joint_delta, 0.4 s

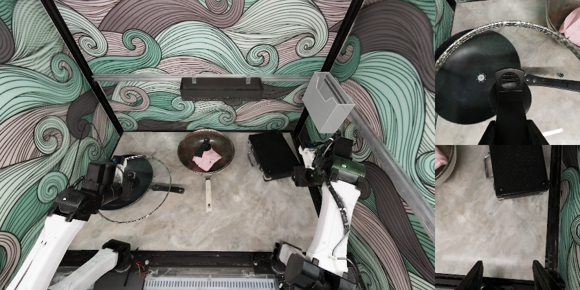R joints -24 67 86 -82 -13 -25, 229 -366 296, 49 4 -87, 7 -100 0, 54. L joints -13 47 60 -65 -10 -8, 214 285 247, 63 5 -78, -1 -100 -7, 31. Camera -128 -71 880, 65 1 -76, 1 -100 -1

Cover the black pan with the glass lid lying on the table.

R500500500500500500501 L719560441622677683469
